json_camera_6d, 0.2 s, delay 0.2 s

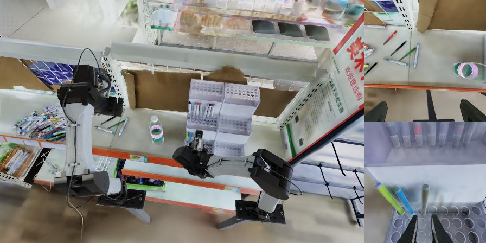R 65 100 930, 8 -49 87, 99 14 -1, 19. L -286 -51 765, 1 10 100, 100 9 -2, 92. Camera 926, 2 -54 -84
{"right": {"position": [0.065, 0.100, 0.930], "rotation": [0.121, -0.859, -0.498, 0.990, 0.144, -0.007], "gripper": 0.019}, "left": {"position": [-0.286, -0.051, 0.765], "rotation": [0.090, -0.991, 0.096, 0.996, 0.088, -0.022], "gripper": 0.092}}

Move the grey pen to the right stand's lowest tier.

{"right": {"position": [0.065, 0.096, 0.932], "rotation": [0.126, -0.855, -0.503, 0.989, 0.149, -0.005], "gripper": 0.019}, "left": {"position": [-0.286, -0.051, 0.765], "rotation": [0.090, -0.991, 0.096, 0.996, 0.088, -0.022], "gripper": 0.092}}
